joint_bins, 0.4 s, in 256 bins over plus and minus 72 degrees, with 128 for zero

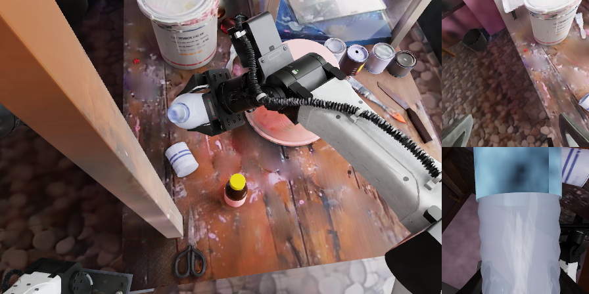R joints 40 117 108 -42 -40 107, 327 109 219, -4 80 -60, -80 -39 -46, 59. L joints -1 62 74 -54 -6 16, 303 324 300, 74 10 -67, -12 -95 -28, 93. Camera 51 18 718, 39 5 -92, 12 -99 0

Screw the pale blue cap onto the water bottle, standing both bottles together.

111 116 112 109 111 125 52 128 128 128 131 127 127 254
